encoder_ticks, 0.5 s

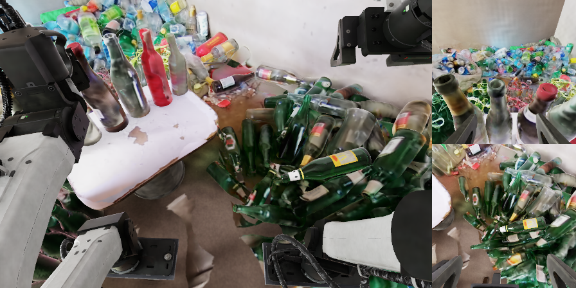R joints -12 77 99 -84 -7 -12, 276 -239 590, 49 1 -87, 3 -100 0, 94. L joints 16 47 36 -1 -24 -5, 284 352 559, 75 64 -18, 65 -76 0, 65. Camera -83 -1 832, 58 3 -81, 4 -100 -1
1911,2921,3174,1096,1972,1910,94,2225,2583,2463,2039,1770,1993,65

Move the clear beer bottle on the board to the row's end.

1911,2921,3174,1096,1972,1910,94,2108,2472,2552,1783,1631,1941,67
